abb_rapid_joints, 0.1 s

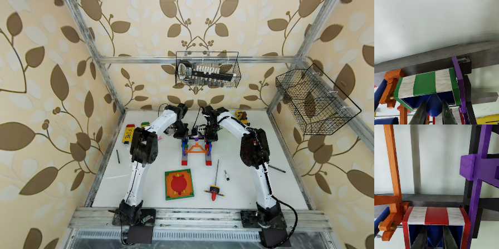R joints 27 132 116 -70 -7 -62, 405 -71 79, 1 15 -99, 100 0 1, 16. L joints -24 132 118 -71 17 -101, 410 70 89, -5 -28 -96, 97 -25 3, 16. Camera -124 31 871, 64 3 -77, 2 -100 -2
T_ROB_R: MoveAbsJ [27.3,132.1,116.5,-69.9,-7.2,-61.6], vmax, fine, tool0;
T_ROB_R: g_MoveTo 16.0;
T_ROB_L: MoveAbsJ [-23.9,132.2,118.0,-71.4,16.6,-100.8], vmax, fine, tool0;
T_ROB_L: g_MoveTo 16.2;

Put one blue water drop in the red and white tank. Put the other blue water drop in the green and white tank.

T_ROB_R: MoveAbsJ [27.2,132.8,117.4,-70.4,-6.8,-61.4], vmax, fine, tool0;
T_ROB_R: g_MoveTo 11.5;
T_ROB_L: MoveAbsJ [-24.1,131.9,116.8,-71.4,16.5,-101.1], vmax, fine, tool0;
T_ROB_L: g_MoveTo 11.2;
